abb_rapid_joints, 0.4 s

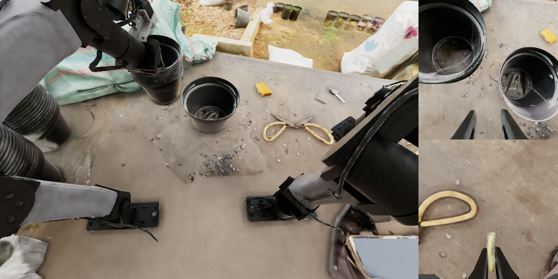R joints -53 77 48 -42 3 10, 169 -455 80, 16 -28 -95, -89 -46 -2, 10. L joints -17 78 83 -56 6 -3, 337 113 258, 57 -27 -77, -31 -94 11, 30. Camera -85 -7 555, 52 -4 -85, -5 -100 1
T_ROB_R: MoveAbsJ [-52.7,76.5,47.6,-41.7,3.0,10.0], vmax, fine, tool0;
T_ROB_R: g_MoveTo 9.9;
T_ROB_L: MoveAbsJ [-16.9,77.5,82.7,-55.6,6.4,-3.1], vmax, fine, tool0;
T_ROB_L: g_MoveTo 30.0;

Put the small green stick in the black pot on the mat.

T_ROB_R: MoveAbsJ [-41.2,73.0,50.6,-47.0,7.3,17.9], vmax, fine, tool0;
T_ROB_R: g_MoveTo 0.0;
T_ROB_L: MoveAbsJ [-13.5,73.4,89.1,-70.3,3.7,1.0], vmax, fine, tool0;
T_ROB_L: g_MoveTo 29.6;
